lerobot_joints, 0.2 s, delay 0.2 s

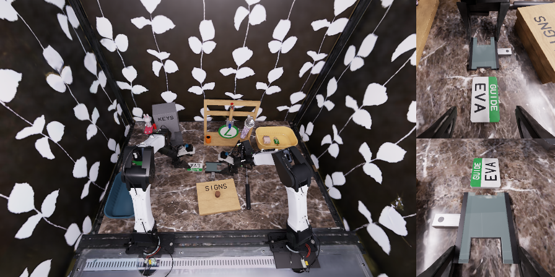R joints 22 123 69 -3 -48 -51, 377 -21 13, 6 82 -57, 100 -7 0, 69. L joints -3 119 86 -55 48 91, 384 159 70, -4 -74 -67, -100 7 -2, 73. Camera -131 74 873, 64 -2 -77, -1 -100 1
{"right_j1.pos": 22.0, "right_j2.pos": 123.4, "right_j3.pos": 68.7, "right_j4.pos": -3.5, "right_j5.pos": -47.7, "right_j6.pos": -50.6, "right_grip.pos": 74, "left_j1.pos": -2.5, "left_j2.pos": 119.2, "left_j3.pos": 85.7, "left_j4.pos": -54.9, "left_j5.pos": 48.0, "left_j6.pos": 91.2, "left_grip.pos": 78}

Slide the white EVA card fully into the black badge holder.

{"right_j1.pos": 22.0, "right_j2.pos": 123.3, "right_j3.pos": 68.6, "right_j4.pos": -4.2, "right_j5.pos": -47.5, "right_j6.pos": -50.7, "right_grip.pos": 62, "left_j1.pos": -1.5, "left_j2.pos": 125.3, "left_j3.pos": 83.8, "left_j4.pos": -49.6, "left_j5.pos": 52.1, "left_j6.pos": 93.9, "left_grip.pos": 79}
